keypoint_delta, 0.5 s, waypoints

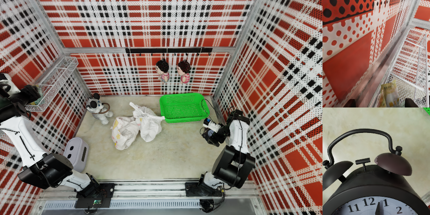R 318 739 385, -26 94 21, 64 0 77, 87. L -644 436 471, -39 28 88, 88 -15 45, 63. Camera 887, 0 77 64, 100 0 0

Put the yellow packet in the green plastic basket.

R501500499517500522482500478 L499499503441511471552493526
